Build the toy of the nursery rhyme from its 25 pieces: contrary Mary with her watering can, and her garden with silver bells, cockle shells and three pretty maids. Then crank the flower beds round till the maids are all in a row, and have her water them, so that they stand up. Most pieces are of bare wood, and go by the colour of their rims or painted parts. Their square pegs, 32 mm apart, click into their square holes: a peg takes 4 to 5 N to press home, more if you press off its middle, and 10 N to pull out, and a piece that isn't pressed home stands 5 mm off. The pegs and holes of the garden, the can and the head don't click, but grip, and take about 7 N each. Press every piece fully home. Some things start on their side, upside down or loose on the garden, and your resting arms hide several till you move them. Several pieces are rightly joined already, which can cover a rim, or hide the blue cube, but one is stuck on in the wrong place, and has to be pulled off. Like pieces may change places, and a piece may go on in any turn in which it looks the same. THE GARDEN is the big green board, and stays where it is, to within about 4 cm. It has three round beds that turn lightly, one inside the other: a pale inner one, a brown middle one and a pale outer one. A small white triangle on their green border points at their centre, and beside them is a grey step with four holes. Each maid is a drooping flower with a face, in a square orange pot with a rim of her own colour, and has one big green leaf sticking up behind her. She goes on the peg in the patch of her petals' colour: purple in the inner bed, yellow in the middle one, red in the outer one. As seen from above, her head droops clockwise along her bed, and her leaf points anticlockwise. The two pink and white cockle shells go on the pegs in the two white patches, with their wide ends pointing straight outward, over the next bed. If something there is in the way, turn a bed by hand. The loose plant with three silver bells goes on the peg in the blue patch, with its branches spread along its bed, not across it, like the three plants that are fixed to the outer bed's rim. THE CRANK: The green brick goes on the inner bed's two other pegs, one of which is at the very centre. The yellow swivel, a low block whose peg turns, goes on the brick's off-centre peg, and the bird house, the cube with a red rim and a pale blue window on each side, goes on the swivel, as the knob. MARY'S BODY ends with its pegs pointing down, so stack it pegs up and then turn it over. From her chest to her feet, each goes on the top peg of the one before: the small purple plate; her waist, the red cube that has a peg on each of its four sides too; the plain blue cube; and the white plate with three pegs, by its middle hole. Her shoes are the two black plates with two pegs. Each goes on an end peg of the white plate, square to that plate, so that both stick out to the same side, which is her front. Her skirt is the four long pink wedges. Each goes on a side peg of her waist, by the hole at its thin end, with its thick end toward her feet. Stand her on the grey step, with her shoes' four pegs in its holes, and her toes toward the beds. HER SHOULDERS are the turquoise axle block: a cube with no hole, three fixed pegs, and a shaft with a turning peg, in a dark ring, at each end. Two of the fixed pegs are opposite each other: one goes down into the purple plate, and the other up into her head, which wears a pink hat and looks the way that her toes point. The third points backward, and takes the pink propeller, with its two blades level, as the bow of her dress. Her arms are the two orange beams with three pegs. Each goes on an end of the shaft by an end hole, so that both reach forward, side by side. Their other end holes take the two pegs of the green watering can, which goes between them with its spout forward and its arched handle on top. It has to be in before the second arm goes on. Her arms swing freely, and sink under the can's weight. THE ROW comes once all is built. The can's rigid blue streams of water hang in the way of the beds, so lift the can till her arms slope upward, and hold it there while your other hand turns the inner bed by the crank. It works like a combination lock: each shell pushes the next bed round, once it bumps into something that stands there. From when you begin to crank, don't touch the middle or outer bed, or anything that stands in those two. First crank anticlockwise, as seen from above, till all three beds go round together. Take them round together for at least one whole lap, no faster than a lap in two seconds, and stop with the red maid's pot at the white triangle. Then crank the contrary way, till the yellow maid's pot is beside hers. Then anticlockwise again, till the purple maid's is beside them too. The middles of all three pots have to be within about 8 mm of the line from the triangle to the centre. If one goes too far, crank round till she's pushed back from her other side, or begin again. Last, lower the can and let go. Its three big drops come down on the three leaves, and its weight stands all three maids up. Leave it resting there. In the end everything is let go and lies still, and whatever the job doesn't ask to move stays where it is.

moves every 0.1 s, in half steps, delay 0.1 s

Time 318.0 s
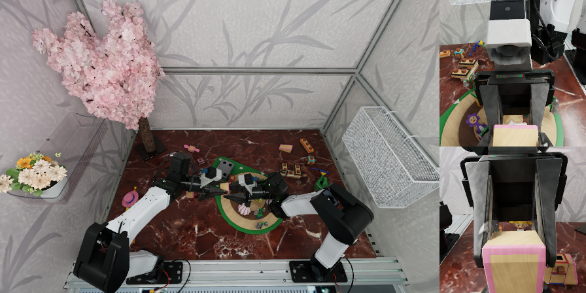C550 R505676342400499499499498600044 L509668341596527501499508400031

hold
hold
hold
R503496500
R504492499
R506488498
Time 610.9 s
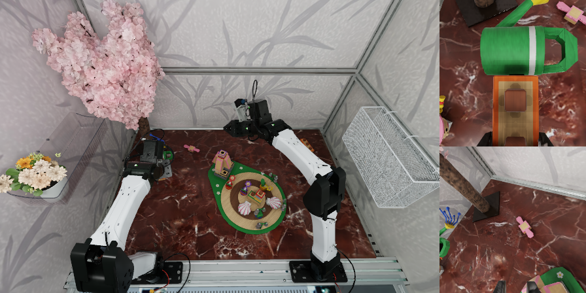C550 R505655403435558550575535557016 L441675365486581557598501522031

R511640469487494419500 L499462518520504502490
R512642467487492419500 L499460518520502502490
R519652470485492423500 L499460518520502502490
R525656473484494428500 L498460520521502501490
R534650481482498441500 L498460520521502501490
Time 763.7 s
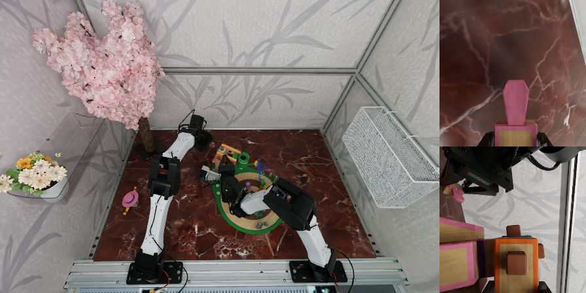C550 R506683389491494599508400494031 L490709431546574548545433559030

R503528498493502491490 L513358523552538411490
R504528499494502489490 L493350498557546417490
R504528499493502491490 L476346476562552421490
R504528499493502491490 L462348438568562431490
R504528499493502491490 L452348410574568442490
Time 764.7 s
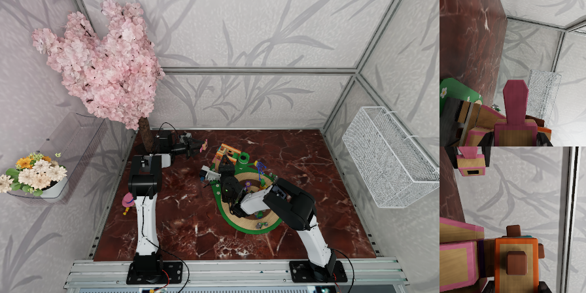C550 R506683389491494599508400494031 L486692411597506522502401516030

R504528499493502491490 L555428431535528496490
R504528499493502491490 L523442461527516499490
R504528499493502491490 L501452479523506500490
R504528499493502491490 L492454486522504498490
R503528498493502491490 L493454488520504500490
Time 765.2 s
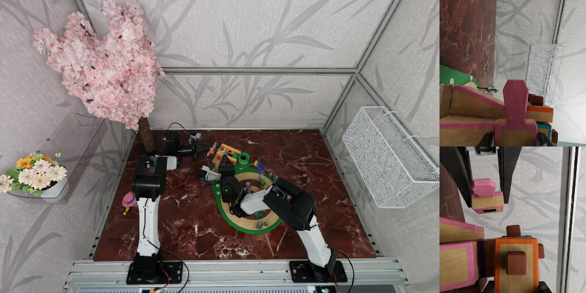C550 R506683389491494599508400494031 L494689405599503512502400509030

R503528498493502491490 L493456488520504500490
R504528499493502491490 L493456488519504498490
R506528501493504491490 L493456488519504498490
R504528499493502491490 L493454488519504498490
R504528499493502491490 L495458487519504498490
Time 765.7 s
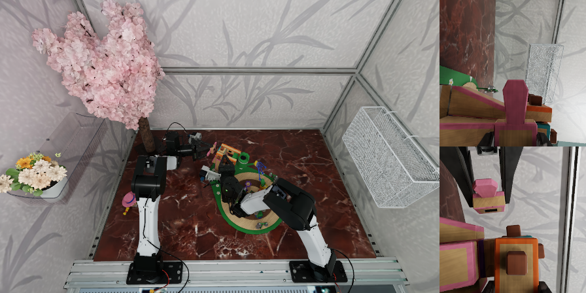C550 R506683389491494599508400494031 L494689405599503512502400509030

R504528499493502491490 L492458486517504499490
R504528499493502491490 L492460486517504499490
R504528499493502491490 L492460486517504499490
R504528499493502491490 L493460485517504499490
R504528499493502491490 L493460485517504499490
R504528499494502489490 L493460485517504499490
R504528499494502489490 L493460485517504499490
R504528499493502491490 L493460485517504499490
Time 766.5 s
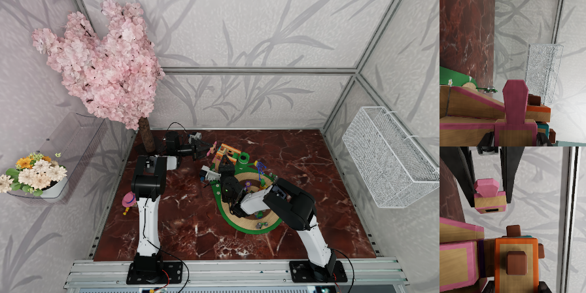C550 R506683389491494599508400494031 L494688405599503512502400508030

R504528499493502491490 L493462488517504499490
R504528499493502491490 L494470492516502500490
R504528499493502491490 L493484498510502500490
R504528499493502491490 L494496499
R504528499493502491490 L494502502
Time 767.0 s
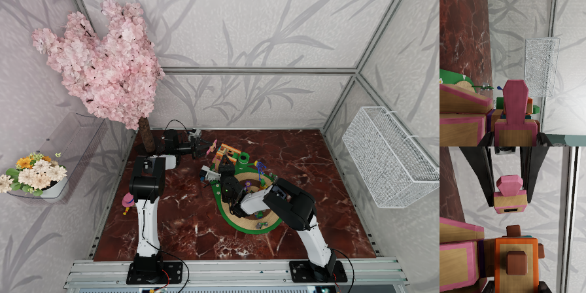C550 R506683389491494599508400494031 L494683403600502510501400502030

R504528499493502491490 L494502502
R504528499493502491490 L494502502
R504528499493502491490 L494502502
R504528499493502491490 L494502502
R504528499493502491490 L494502502
R504528499493502491490 L500500500
R504528499493502491490 L506502495503504500490
R504528499493502491490 L511502491
R504528499493502491490 L514502489503506500490
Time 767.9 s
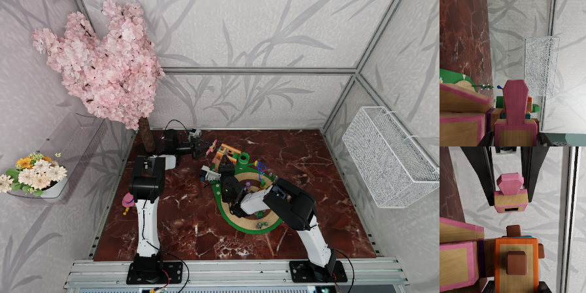C550 R506683389491494599508400494031 L494683403600501509501400500030

R503528498493502491490 L511502491
R504528499493502491490 L509502493
R504528499493502491490 L509502495
R504528499494502489490 L509502495
R504528499493502491490 L509502495
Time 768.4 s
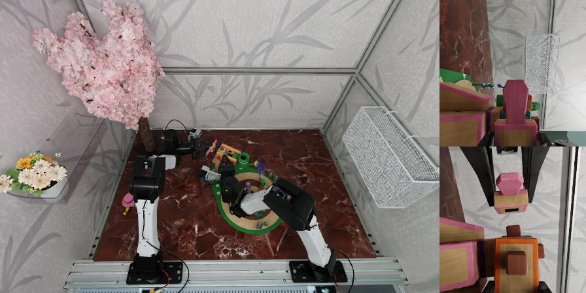C550 R506683389491494599508400494031 L494683402600501508501400499030

R504528499493502491490 L509502495
R504528499493502491490 L509502495
R504528499493502491490 L509502495
R504528499493502491490 L509502495
R504528499493502491490 L508502497
R504528499493502491490 L505502496
R504528499493502491490
R504528499493502491490
R503528498493502491490
R504528499493502491490 L504500499497502500490
R504528499493502491490 L509500495
R504528499493502491490 L512500496
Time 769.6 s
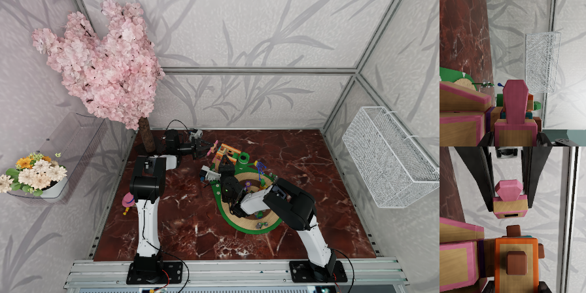C550 R506683389491494599508400494031 L495683402600501507501400499030

R504528499493502491490 L512500496497504500490
R504528499494502489490 L508498497
R504528499494502489490
R504528499493502491490
R504528499493502491490
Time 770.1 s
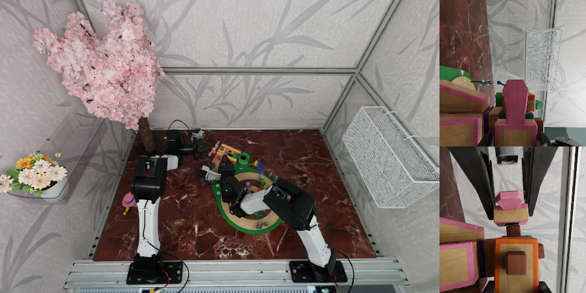C550 R506683389491494599508400494031 L497683401600501505501400499030

R504528499493502491490
R504528499493502491490
R504528499493502491490
R504528499493502491490
R504528499493502491490 L504498502
R504528499493502491490 L507498499
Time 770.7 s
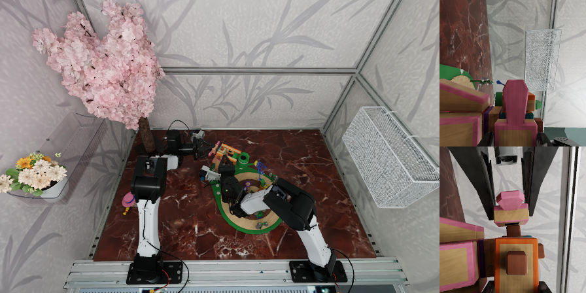C550 R506683389491494599508400494031 L497683401600501505501400501030

R504528499493502491490 L510498500
R504528499493502491490 L510498500
R503528498493502491490 L510498500
R503528498493502491490 L510498500
R504528499493502491490 L510498500
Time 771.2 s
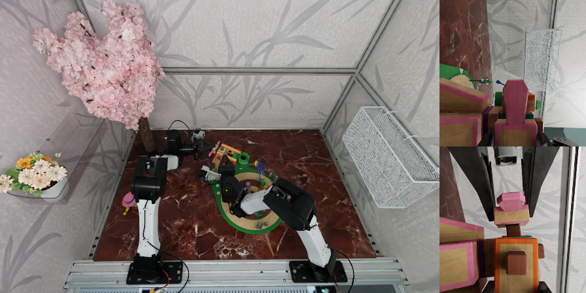C550 R506683389491494599508400494031 L497683401600501505501400501030

R506528501494502489490 L510498500
R504528499493502491490 L509498498
R504528499493502491490 L508498497
R503528498493502491490 L506498498
R502528499494502489490 L503500498
R502528499494502489490 L503500498
R503528500493502491490 L503500498
R503528500493502491490 L503500498
R504528499493502491490 L503500498
R503528500494502489490 L503500498
R503528500494502489490 L503500498
R503528500493502491490 L503500498
R503528500493502491490 L503500498
R503528500493502491490
R503528500494500489490
R502528499494500489490 L502500496500502500490
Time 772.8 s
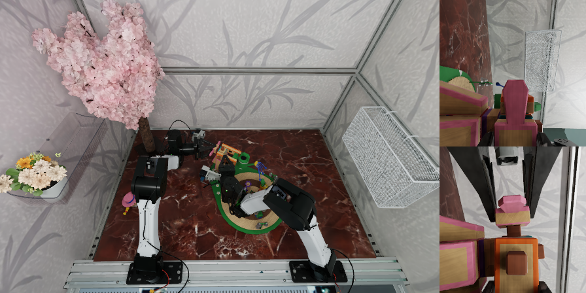C550 R507682389492493599508401494031 L498683401600501505501400500030

R500528500494500489490 L502500496
R499528498493500491490 L502500493500504500490
R500528500493500491490 L502500493
R500528500493500491490 L503500490500506500490
R500528500493500488490 L503500490500508500490
R499528498493500488490 L503500490500506500490
R500528500493500488490 L496500495
R500528500493500491490 L495500497
R500528500493500491490 L495500497
R499528498493500491490 L495500497
R499528498493500488490 L495500497
R500528500493500488490 L495500497
R500528500493500488490 L495500497
R500528500493500491490 L495500497
R500528500493500491490 L495500497
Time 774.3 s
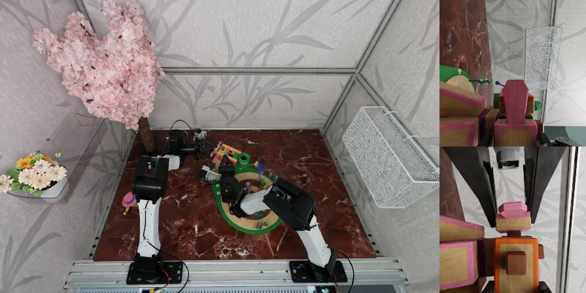C550 R507682389492493599508401494031 L499683400600501504501400500030

R500528500493500491490 L495500497
R500528500493500488490 L495500497
R500528500493500488490 L495500497
R500528500493500488490 L495500497
R499528498493500491490 L496500495
R499528498493500491490 L495500497
R500528500493500491490 L498500497
R500528500493500488490 L498500497
R500528500493500488490 L498500497
R500528500493500488490 L498500497
R500528500493500491490 L498500497
R500528500493500491490 L498500497
R500528500493500491490 L498500497
R500528500493500488490 L498500497
R500530500493500488490 L498500497
R485526497494492489490 L508502494
R472524494494486489490 L520504490498500501490
R459522489494478489490 L529506482
R447520488497474490490 L540508474497502502490
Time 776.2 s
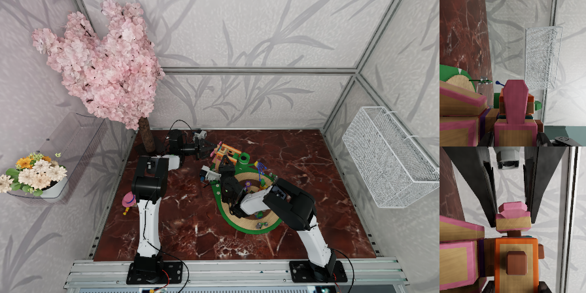C550 R507682388492493599508401494031 L499683400600502504502400500030

R434518483497466490490 L550508460497506502490
R419516477497460490490 L560508447498514504490
R421516478498460491490 L559506449498518504490
R421516478498460491490 L557506453498524504490
R421516478498460491490 L558508454497526500490
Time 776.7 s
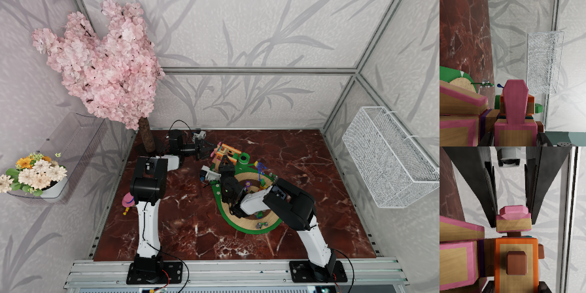C550 R507682388492493599508401494031 L499683400600504507504400499030

R421516478497460490490 L557510456493528495490
R421516478497460490490 L557510453492524493490
R421516478497460490490 L556510451494522492490
R421516478497460490490 L555510450496518495490
R421516478497460490490 L556508448499516498490
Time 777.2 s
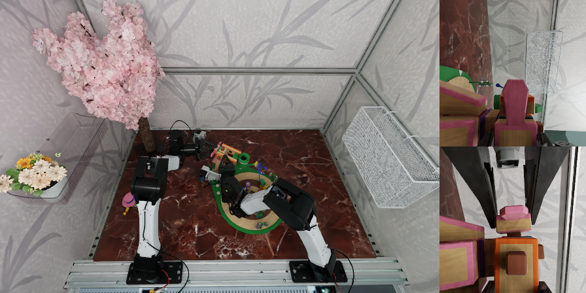C550 R507682388492493599508401494031 L499683400600502508502400501030

R443518486497472490490 L541508468501510502490
R467522493494482489490 L526506487502504503490
R480524498494490489490 L516506500502498503490
R496528501494498489490 L506506511502492503490
R500528503494500489490 L503506513502492503490
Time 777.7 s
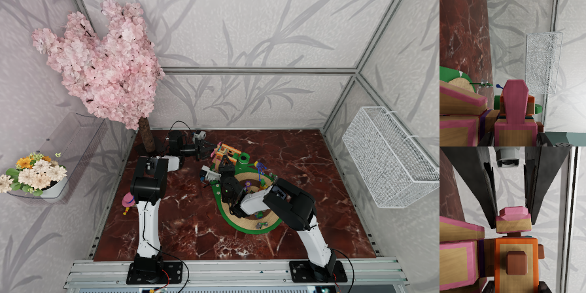C550 R507682389492493599508401494031 L499683400600502508502400500030

R502528503493502491490 L500506516502490503490
R500528503493500491490 L500506516502490503490
R498528501494498489490 L500506516501490502490
R497528500494498489490 L500506516501488502490
R497528500494498489490 L500506516501488502490
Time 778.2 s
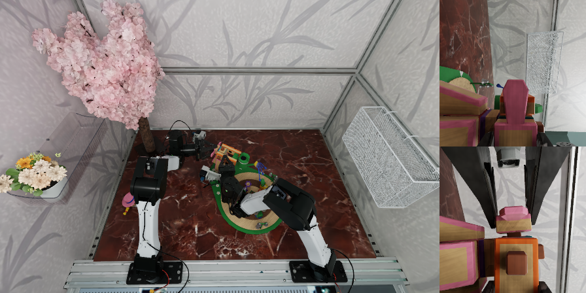C550 R507682389492493599508401494031 L499683400600503507503400500030

R497528500493498491490 L501506514501488502490
R497528500493498491490 L500506516501488502490
R496528498494498489490 L500506516501488502490
R496528498494498489490 L501506514501488502490
R497528500494498489490 L501506514501488502490
R497528500493498491490 L500506516501488502490
R497528500493498491490 L500506516501488502490
R497528500494498489490 L500506516501488502490
R497528500494498489490 L500506516501488502490
R497528500494498489490 L500506516501488502490
R497528500493498491490 L501506514501490502490
R497528500493498491490 L501506514501490502490
R496528498494498489490 L501506514501490502490
R496528498494498489490 L501506514501490502490
R496528498494498489490 L501506514501490502490
R497528500493498491490 L501506514501490502490
R497528500493498491490 L503506513501490502490
R497528500494498489490 L503504513501490502490
R497528500494498489490 L501506512501492502490
R497528500494498489490 L501506512501492502490
R497528500493498491490 L501506512501492502490
R478526494494488489490 L516504495500500500490
R459522489494480489490 L531504478500508500490
R439520484497470490490 L548504460500518500490
R423516479497462490490 L562504443497526500490
R413514474500456490490 L572502426497530500490
R403514470500452490490 L578502408496536501490
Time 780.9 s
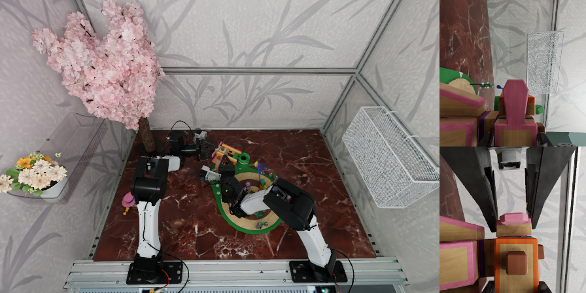C550 R507682389492493599508401494031 L500683399600503509503400499030

R404512471500452490490 L577500414497540500490
R404514471500452490490 L575496418496548498490
R405514470500452490490 L575502421493552495490
R404514471500452490490 L575508424492554493490
R404514471500452490490 L572510420494548492490
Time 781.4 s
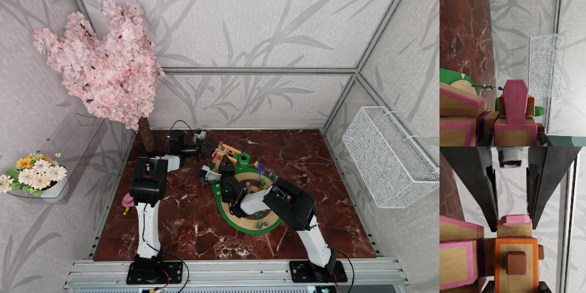C550 R507682389492493599508401494031 L500683399600504509504400499030

R404514471500452490490 L571514416494544492490
R404514471500452490490 L572510413495538494490
R404514471500450490490 L573506412498536497490
R423516479497462490490 L554504440497530500490
R443520486497472490490 L534504468498522501490
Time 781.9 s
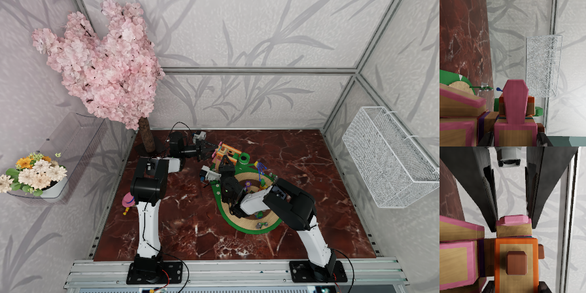C550 R507682388492493599508400494031 L500683399599502511502400499030

R464522493495482491490 L522504486498514501490
R486526498494492489490 L507502502500504500490
R490526500494494489490 L504502505501502502490
R496528501493498491490 L499502508501500502490
R496528501493498491490 L501502507
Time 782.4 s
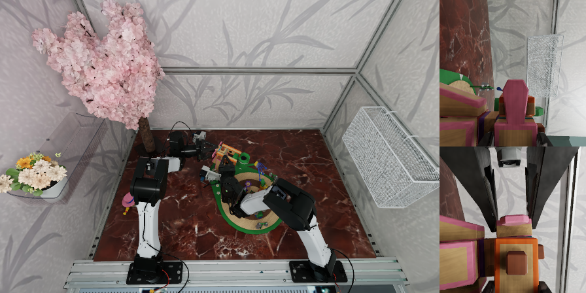C550 R507682389492493599508400494031 L500683399599503510503400499030

R496528501494496489490 L501502507
R493528501494496489490 L501502507
R493528501494496489490 L501502507
R492528499494494489490 L501502507
R492528499494496489490 L501502507
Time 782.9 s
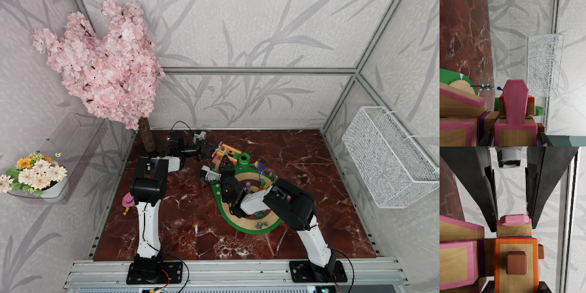C550 R507682389492493599508401494031 L500683399599503510503400499030

R492528499494496489490 L501502507
R492528499494494489490 L501502507
R493528501494496489490 L501502507
R492528499494496489490 L499502506
R492528499494494489490 L499502506
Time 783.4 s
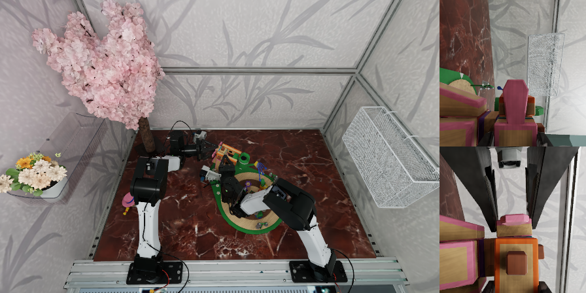C550 R507682389492493599508401494031 L500683399599503509504400499030

R492528499494496489490 L499502506
R493528501494496489490 L499502506
R492528499494494489490 L499502506
R493528501494496489490 L499502506
R492528499494496489490 L499502506
R492528499494494489490 L499502506
R492528499494496489490 L501502504
R492528499494496489490 L501502504
R492528499494494489490 L501502504
R493528501494496489490 L501502504
R493528501493496491490 L501502504
R492528499494494489490 L501502504
R492528499494494489490 L500502503
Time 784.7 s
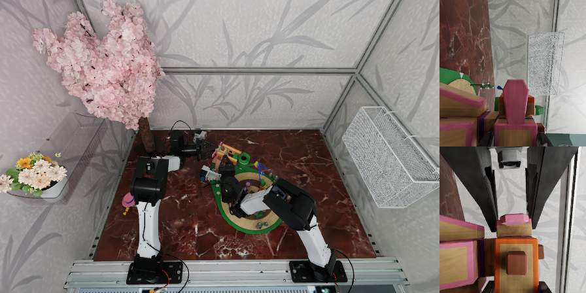C550 R507682389492493599508401494031 L500683399600503509503400499030

R496518498498498497490 L500500503
R502510496504500505490 L500502503
R503510498506500511490 L500502503
R503514498508500514490 L500502503
R502514499512500521490 L498502504
